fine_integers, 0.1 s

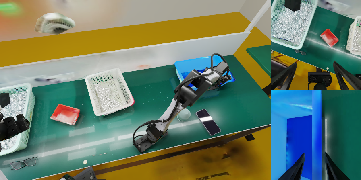R 70 -750 79, 6 -52 -85, -90 35 -28, 49. L 272 272 310, 44 -1 -90, 0 -100 1, 92. Camera -115 -46 851, 45 -28 -85, -53 -85 0
7000,-75000,7919,15046,-23741,7208,4888,27170,27194,30965,30506,79,7112,9180

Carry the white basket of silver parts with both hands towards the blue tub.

6623,-75014,9736,14879,-23675,7341,5012,27171,27191,30981,30503,73,7122,9180
